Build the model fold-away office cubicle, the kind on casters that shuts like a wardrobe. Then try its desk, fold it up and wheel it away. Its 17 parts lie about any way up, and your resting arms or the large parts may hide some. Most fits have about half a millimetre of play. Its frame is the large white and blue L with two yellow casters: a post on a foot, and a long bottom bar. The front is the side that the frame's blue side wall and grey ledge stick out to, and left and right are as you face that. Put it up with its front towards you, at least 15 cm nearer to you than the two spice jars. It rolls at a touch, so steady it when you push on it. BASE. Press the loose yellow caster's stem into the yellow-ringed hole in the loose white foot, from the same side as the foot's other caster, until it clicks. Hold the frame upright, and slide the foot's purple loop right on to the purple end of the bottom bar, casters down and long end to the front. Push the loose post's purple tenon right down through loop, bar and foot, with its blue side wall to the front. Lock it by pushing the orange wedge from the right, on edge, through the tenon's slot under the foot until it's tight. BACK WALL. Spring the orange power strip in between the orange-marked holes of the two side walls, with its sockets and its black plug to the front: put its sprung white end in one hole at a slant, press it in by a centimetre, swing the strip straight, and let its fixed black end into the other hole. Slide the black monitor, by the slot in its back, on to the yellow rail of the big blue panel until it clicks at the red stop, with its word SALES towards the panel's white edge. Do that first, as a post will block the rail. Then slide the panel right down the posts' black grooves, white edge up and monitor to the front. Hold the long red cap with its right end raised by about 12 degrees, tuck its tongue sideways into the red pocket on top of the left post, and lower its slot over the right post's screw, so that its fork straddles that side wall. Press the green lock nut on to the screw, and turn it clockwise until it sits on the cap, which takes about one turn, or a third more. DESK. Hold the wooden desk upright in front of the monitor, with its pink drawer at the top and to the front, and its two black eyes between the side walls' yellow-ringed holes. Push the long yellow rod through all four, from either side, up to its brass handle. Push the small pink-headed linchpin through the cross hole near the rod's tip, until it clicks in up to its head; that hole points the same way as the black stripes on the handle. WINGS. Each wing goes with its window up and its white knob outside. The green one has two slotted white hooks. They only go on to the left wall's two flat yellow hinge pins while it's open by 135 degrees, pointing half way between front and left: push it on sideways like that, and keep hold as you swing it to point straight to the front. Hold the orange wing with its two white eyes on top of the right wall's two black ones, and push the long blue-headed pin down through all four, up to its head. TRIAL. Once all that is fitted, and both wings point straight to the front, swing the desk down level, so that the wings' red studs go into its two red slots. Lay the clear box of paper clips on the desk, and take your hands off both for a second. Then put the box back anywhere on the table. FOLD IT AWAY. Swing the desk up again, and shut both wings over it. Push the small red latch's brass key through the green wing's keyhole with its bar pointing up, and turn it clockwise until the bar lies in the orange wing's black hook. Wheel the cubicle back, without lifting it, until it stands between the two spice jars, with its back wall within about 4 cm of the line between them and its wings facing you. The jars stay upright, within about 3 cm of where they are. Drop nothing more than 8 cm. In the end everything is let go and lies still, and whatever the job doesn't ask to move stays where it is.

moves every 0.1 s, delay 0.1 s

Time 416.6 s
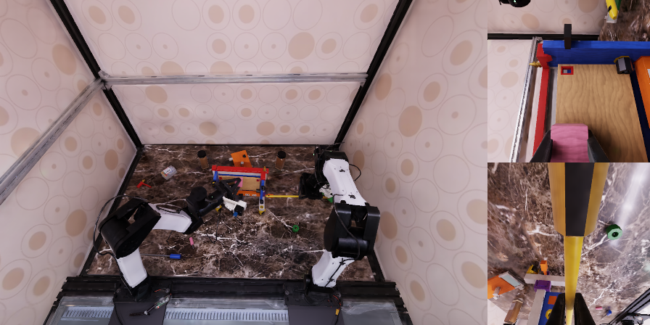C551 R555686360473596506498505400008 L491676368575499566501600500030

R511498512497502503494
R503507505497501503494
R499514502497500503494
R497518504498500503494
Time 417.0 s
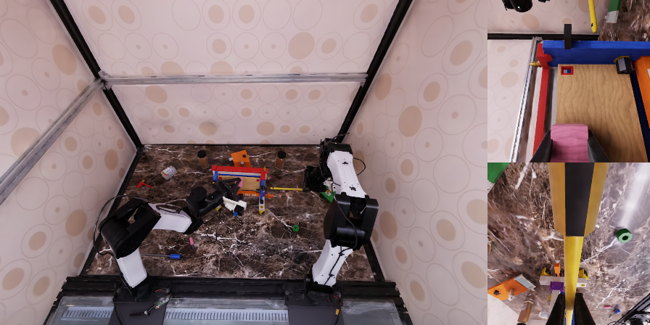C551 R557685364473596506495504400008 L491676368575499566501600500030

R497520506498500503494
R497519505
R495516503
R492515501
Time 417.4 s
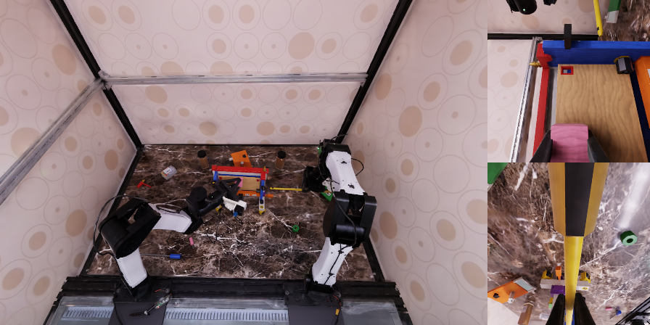C551 R557688366472596505495504400008 L491676368575499566501600500030

R490513500
R488513500
R488512500
R491511500
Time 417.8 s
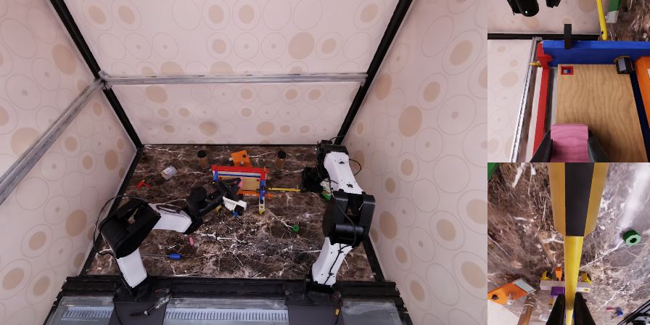C551 R555689366472596505495504400008 L491676368575499566501600500030

R494510499
R496509499
R496509498
R496509498
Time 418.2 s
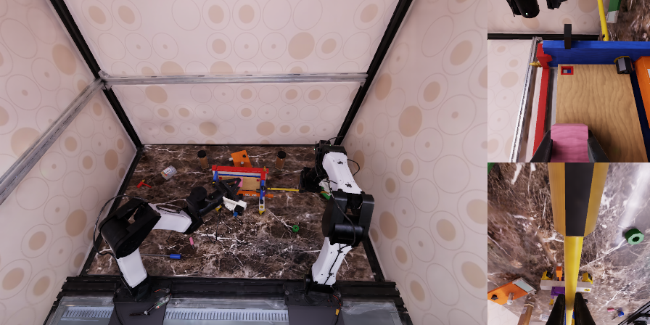C551 R555689366472596506495504400008 L491676368575499566501600500030

R496509498
R496507499
R497505500
R498503500
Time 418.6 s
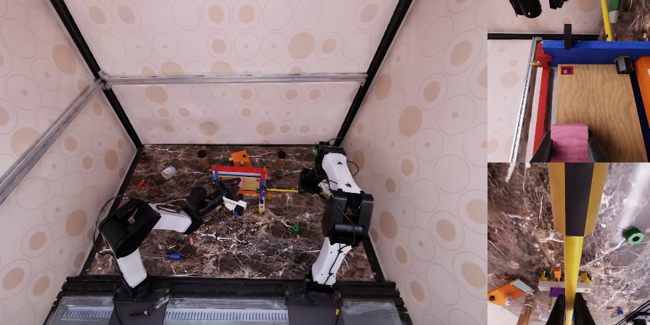C551 R554691366471595505495503400008 L491676368575499566501600500030

R499502499
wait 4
R498501500
R496503499
R494504499
